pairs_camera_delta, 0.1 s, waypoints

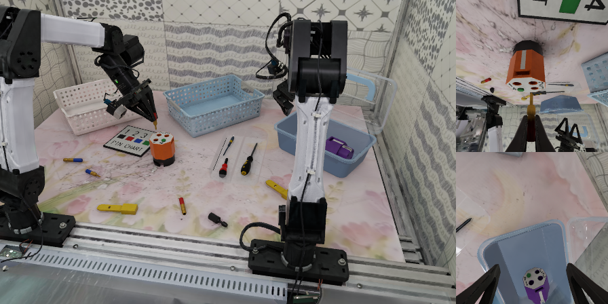R 202 -141 1037, 13 54 83, 80 -55 23, 83. L -210 -100 982, 54 78 33, 32 -55 77, 10. Camera 638, 0 -81 -59

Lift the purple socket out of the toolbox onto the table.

R: position x=+32 y=+32 z=-9 rotation rx=-10.9 ry=-5.5 rz=-1.5 grip=+1 | L: position x=+1 y=+3 z=+3 rotation rx=-0.2 ry=-0.4 rz=+0.3 grip=-10
